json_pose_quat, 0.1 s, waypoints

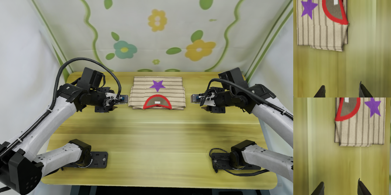R 215 -191 150, 36 40 -84, 92 -2 38, 40. L 216 195 148, 33 -41 -85, -93 1 -37, 39. Camera -165 33 837, 51 3 -86, 2 -100 -2
{"right": {"position": [0.215, -0.191, 0.150], "rotation": [0.006, -0.656, -0.701, -0.278], "gripper": 0.040}, "left": {"position": [0.216, 0.195, 0.148], "rotation": [0.016, 0.648, -0.710, 0.275], "gripper": 0.039}}

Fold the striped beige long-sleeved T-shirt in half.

{"right": {"position": [0.215, -0.189, 0.152], "rotation": [0.014, -0.653, -0.704, -0.278]}, "left": {"position": [0.217, 0.194, 0.151], "rotation": [0.021, 0.644, -0.713, 0.277], "gripper": 0.040}}
